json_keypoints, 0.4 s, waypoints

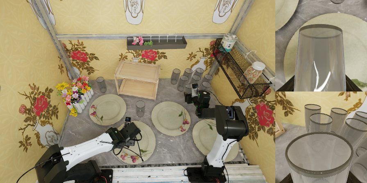R 508 -321 100, 94 10 -32, 14 -99 10, 65. L 192 128 82, 45 -7 -89, -18 -98 -1, 65. Camera -125 61 887, 64 0 -77, -2 -100 -1
{"right": {"points": [395.3, -332.4, 139.2, 502.3, -278.8, 95.9, 514.1, -362.5, 104.6]}, "left": {"points": [137.9, 136.7, 189.0, 184.2, 86.4, 81.5, 199.3, 170.1, 82.5]}}

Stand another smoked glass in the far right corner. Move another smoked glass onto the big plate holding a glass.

{"right": {"points": [428.8, -350.8, 122.5, 548.0, -325.3, 116.9, 549.3, -369.1, 117.6]}, "left": {"points": [132.4, 108.9, 174.7, 184.3, 75.3, 69.5, 194.8, 118.4, 70.3]}}
